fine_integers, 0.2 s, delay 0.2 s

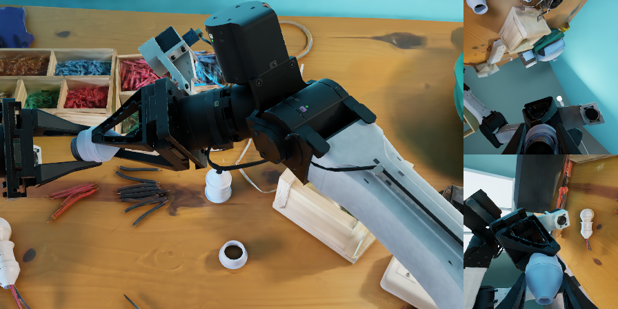R 371 130 290, -3 93 -36, 20 -35 -92, 38. L 378 160 268, 27 -92 -29, 88 11 46, 33. Camera 30 18 792, 55 -3 -84, 1 -100 4
37148,13042,28955,-19313,-2123,-1028,3802,37765,16021,26792,14785,11859,-5364,3283

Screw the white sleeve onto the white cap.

37896,12625,28124,-17947,6136,4825,2732,37765,15999,26894,14786,11762,-5313,2806
